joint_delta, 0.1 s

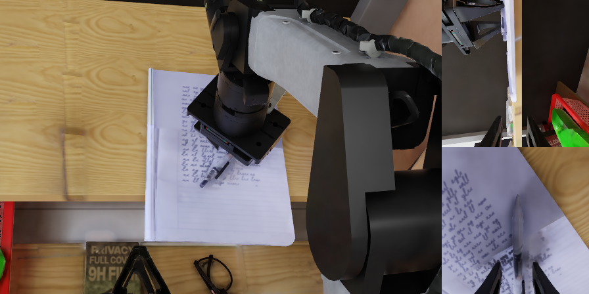R joints 5 122 88 -49 8 46, 423 -219 18, 12 -14 -98, -67 -74 3, 35. L joints -70 141 47 80 -67 78, 281 -100 6, 99 -6 -10, -10 2 -100, 29. Camera -8 -17 683, 53 -23 -81, -11 -97 21

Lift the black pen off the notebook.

R500500500500500500499 L500500500498500500499
